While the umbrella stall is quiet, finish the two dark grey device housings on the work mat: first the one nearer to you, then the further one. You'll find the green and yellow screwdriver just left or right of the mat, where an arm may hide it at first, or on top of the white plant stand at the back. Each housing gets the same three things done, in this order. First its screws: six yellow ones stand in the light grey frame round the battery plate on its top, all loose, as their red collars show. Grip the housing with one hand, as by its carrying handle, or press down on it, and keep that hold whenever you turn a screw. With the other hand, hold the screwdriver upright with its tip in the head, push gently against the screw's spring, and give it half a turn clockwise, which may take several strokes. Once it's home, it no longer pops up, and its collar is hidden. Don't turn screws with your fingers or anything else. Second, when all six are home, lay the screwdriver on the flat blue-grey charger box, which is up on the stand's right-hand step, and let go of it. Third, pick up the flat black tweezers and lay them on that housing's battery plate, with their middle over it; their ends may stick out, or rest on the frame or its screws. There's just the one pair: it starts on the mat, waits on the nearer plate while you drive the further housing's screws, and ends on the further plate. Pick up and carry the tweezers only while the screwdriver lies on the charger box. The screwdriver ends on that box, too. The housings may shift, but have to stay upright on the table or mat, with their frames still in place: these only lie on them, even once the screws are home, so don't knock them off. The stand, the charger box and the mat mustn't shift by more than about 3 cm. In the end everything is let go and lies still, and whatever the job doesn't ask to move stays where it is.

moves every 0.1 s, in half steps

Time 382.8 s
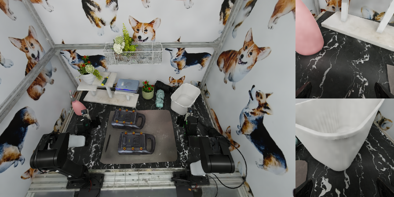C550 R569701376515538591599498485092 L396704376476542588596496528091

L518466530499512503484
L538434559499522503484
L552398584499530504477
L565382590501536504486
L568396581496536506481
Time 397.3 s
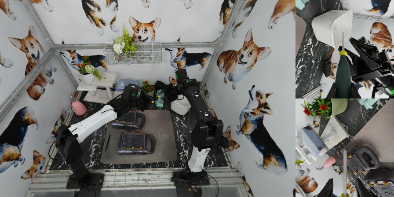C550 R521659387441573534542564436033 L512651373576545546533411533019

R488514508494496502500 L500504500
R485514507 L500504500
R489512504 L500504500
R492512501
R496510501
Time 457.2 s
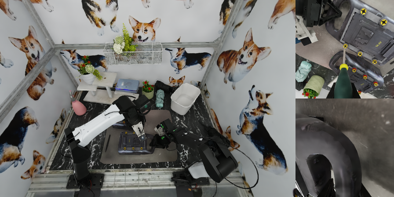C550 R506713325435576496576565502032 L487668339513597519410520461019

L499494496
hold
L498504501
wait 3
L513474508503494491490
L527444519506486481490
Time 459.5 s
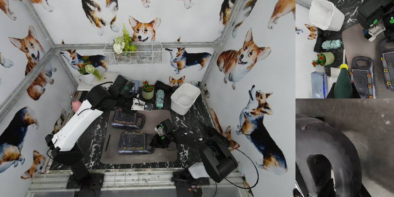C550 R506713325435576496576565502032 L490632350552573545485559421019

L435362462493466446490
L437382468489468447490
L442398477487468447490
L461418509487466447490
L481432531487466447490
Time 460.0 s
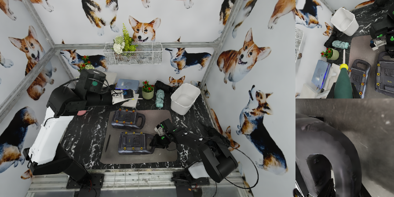C550 R506713325435576496576565502032 L477612345560559554519555419019

L502448565490468449490
L516458589494468449490
L523466583498476456490
L528472588502480460490
L531476595504482461490
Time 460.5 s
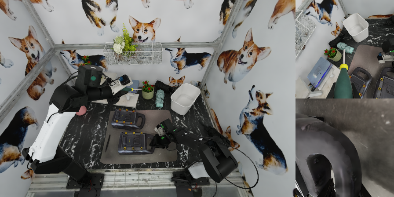C550 R506713325435576496576565502032 L476610356560551561543544421019

L531482610504480461490
L528484592505484469490
L528492592505486471490
L524496593507486470490
L519502605507484468490
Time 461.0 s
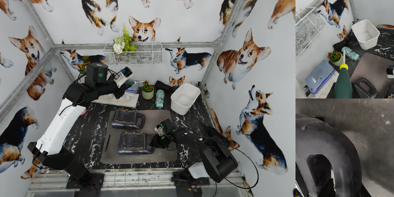C550 R506713325435576496576565502032 L478614370559545567557536426019

L518496589508488474490
L518500589508488474490
L516504589510488474490
L511512599510486472490
L511506585509488476490
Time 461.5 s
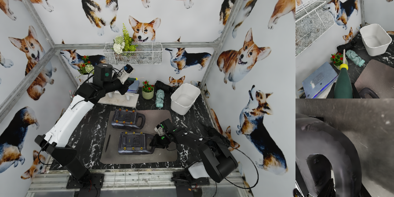C550 R506713325435576496576565502032 L479621384557541572566530431019

L509510585509488476490
L506510584511488475490
L499520595510486474490
L501514582510490478490
L499520580510490478490
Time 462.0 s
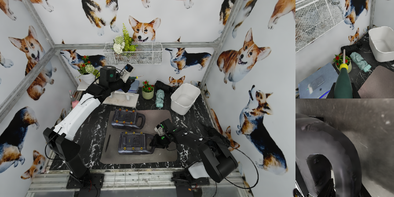C550 R506713325435576496576565502032 L479630396554537575573524436019

L496520577512490477490
L489526583513488475490
L492518572512490477490
L487524571512490477490
L485524570513490475490
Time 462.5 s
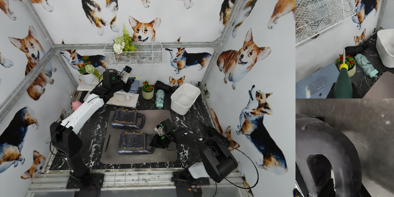C550 R506713325435576496576565502032 L476639406551533579579518441019

L478532576515488474490
L484522566512490477490
L480526561512490477490
L475524559513490477490
L468532559515488476490
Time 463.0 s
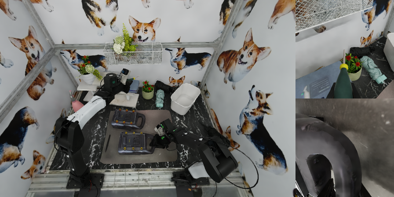C550 R506713325435576496576565502032 L471649414548529583584511447019

L472528555514490479490
L476524548514492479490
L479512538515492481490
L479506534515494481490
L479504532513494483490
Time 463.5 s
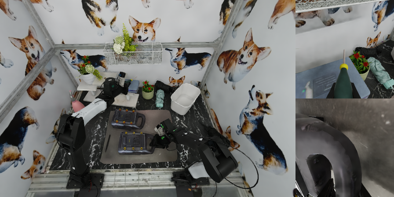C550 R506713325435576496576565502032 L466658419545525586588506452019

L481506531512494486490
L484506528513496487490
L487506525511496488490
L487506523511496488490
L487506523509496489490
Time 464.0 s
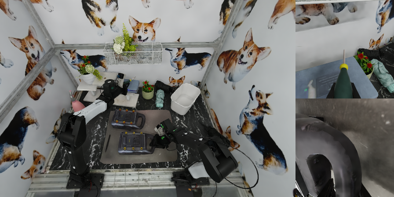C550 R506713325435576496576565502032 L464661421544522587589503454019

L485506524509496489490
L486502521510496491490
L490500520508498493490
L493498517508498493490
L495496516508498493490
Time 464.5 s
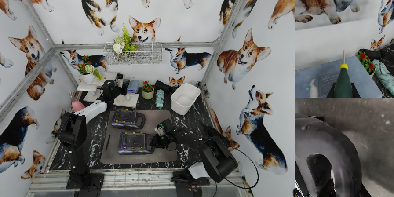C550 R506713325435576496576565502032 L463662422543521588589502455019

L495496516508498493490
L495498516508498493490
L494498514507500496490
L495494510505500496490
L499490503
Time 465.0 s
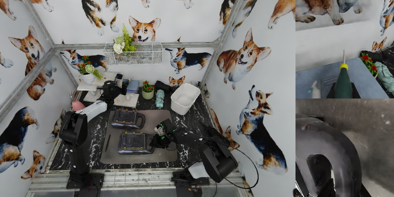C550 R506713325435576496576565502032 L462663424543518589590501456019

L502488499
L504492499
L504496499
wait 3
L503502503
L505504509
L506508513498502501490
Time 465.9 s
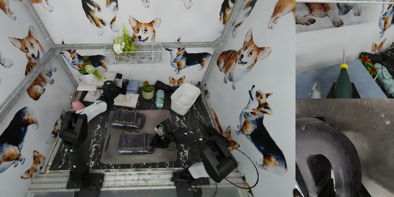C550 R506713325435576496576565502032 L462662425543516589590501456019

L507510517
L506510517496502501490
L506508517
L504510518
L503514516495502504490
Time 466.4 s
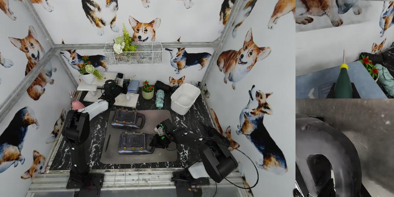C550 R506713325435576496576565502032 L464663427544517588589500455019

L503520516493502504490
L502522512493500504490
L499522509492500502490
L498524507492500502490
L497524505493500504490
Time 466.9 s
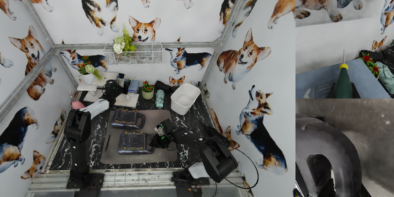C550 R506713325435576496576565502032 L464667429545520587589500454019

L497526505495500504490
L496526506495500504490
L496532506492500502490
L497538505490500503490
L496544506491498505490
L496550506489498506490
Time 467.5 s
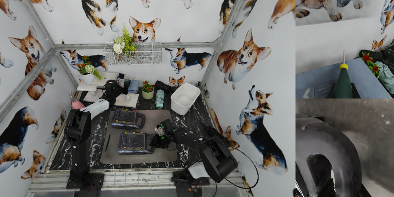C550 R506713325435576496576565502032 L464667429545519587589500454019

L497556503487498506490
L495562504485498505490
L495562504485498505490
L495562504485498507490
L500500500500500500490
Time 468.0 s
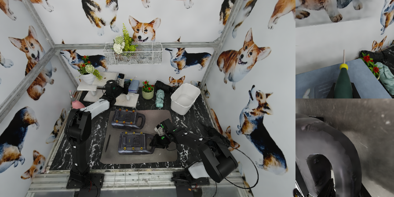C550 R506713325435576496576565502032 L464667429545518587589500454019

hold
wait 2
L500502500500500500527
L500502500500500500527
L500504500498500501522
L498506501
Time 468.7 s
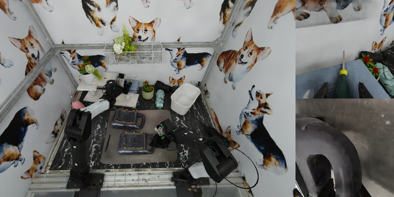C550 R506713325435576496576565502032 L465666429546518587589500454044

L498506501
L498506501
L498506501
L500506500
L500504500
L500506500
L498504501
L500504500
L500504500
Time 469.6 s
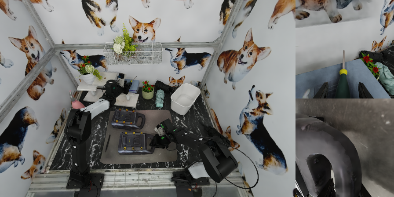C550 R506713325435576496576565502032 L465666429546519587589500454044

L500504500
L498504501
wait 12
R500500500500500500521 L486494475
R500500500500500500521 L471484450
R500500500500500500519 L468484447
R489488499499498509500 L465474436
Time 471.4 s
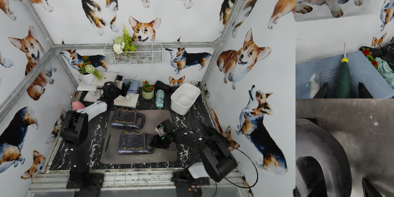C550 R508715325438579497579562503051 L461668424545522587589500454044

R487486498497498509500 L466464429
R487486498499498509500 L475460435505502496500
R509464501498500507500 L480464431503500495500
R530444503498500507500 L483470428501498496500
R547424508500500506500 L483480415496496495500
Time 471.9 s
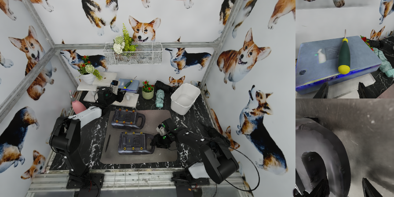C550 R511711326437578497578563501052 L455671411543528585590497456044

R560424510501506504500 L483480415494492496496
R563432507499510504500 L484484417494492496500
R564438504497512505500 L482494418492490496500
R551442521500514506500 L483504415491490497500
R534442540502512506500 L485508414489488497500
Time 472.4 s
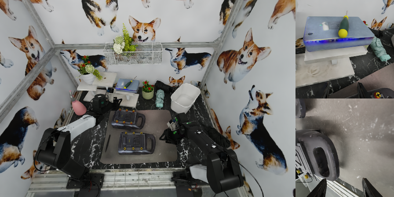C550 R525701330438579505578562491052 L449675394538538584592491462041

R524444553502512508500 L486506416489488497500
R496456566502506508500 L482504418489488497493
R475470573502502508500 L479506416487486498493
R458478579502498508500 L477510415485486499500
R444484581504498507500 L476512413484486501500
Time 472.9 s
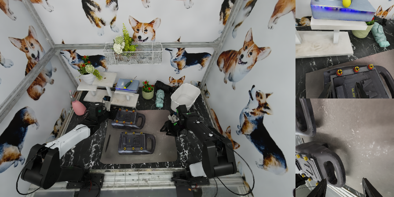C550 R524698342439579505578562487052 L445680378532549581595487471034

R437486585506500506500 L474514414482484502500
R433490585508500506500 L472516412480484504500
R432496583508500506500 L472528414480486504494
R430502584508502506500 L473540416481486506494
R429504580508502506500 L474550420479486507500
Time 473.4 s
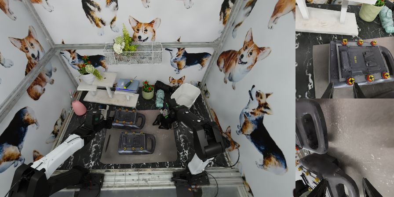C550 R512701355438578503578562490052 L439686361524562575597487481029

R426508577508502506500 L476554426481488506500
R425510573508500506500 L476554432485488507500
R422512570508500506500 L478558433487490506500
R444504554508502506500 L480558439490492507500
R466492538508504506500 L480558445494492506500
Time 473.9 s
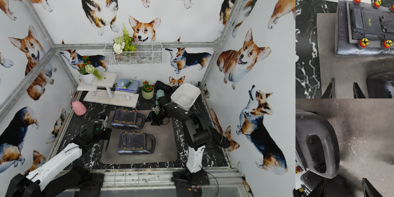C550 R500706364437578501578563492052 L435699347516573566599490488029

R485482526508504506500 L482552451496492506500
R488480523508504506500 L487534466499494504500
R488480523508504506500 L490524476503494503500
R490482522508502506500 L490518482505496503500
R492482520508502504500 L492520482503496503500
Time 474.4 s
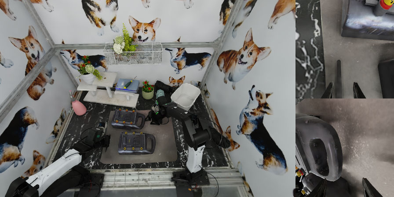C550 R499706366436577503577564492052 L432709339511578561599493491029

R494486513505500503500 L493514485
R496494506 L496510489504498501500
L495508491506498500500
L496504495506498500500
L498504494506498500500
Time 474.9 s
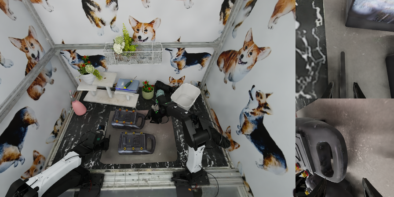C550 R499704367436576505576564493052 L430713336509580560600494493029

L498504494506498500500
L498506494507498502500
L499502498507498502500
L501496502506500500500
L502492506508500499500
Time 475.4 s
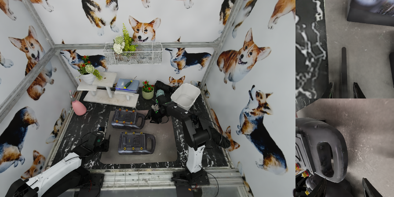C550 R499704367436576505576565493052 L430714334508580559600495493029

L502492506508500499500
L502492506508500499500
L502492506508500499500
L502492506508500499500
L502494506506500498500
L502494506
L501496504
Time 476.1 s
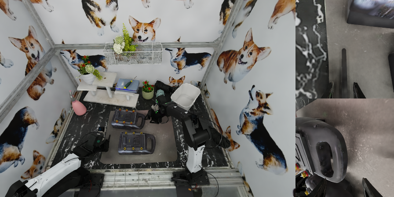C550 R499704367436577505576564492052 L430714334508579561600495493029

hold
hold
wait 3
L502506499497500503500
L502514499493502504500
L501516502491502505500
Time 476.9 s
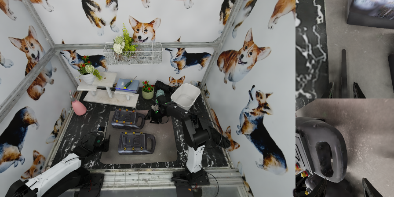C550 R499704367436577505576564492052 L430714334508579561600496493029

L503514503491502505500
L504512505491502505500
L507508508491504505500
L508502512493504504500
L511502513493504504500
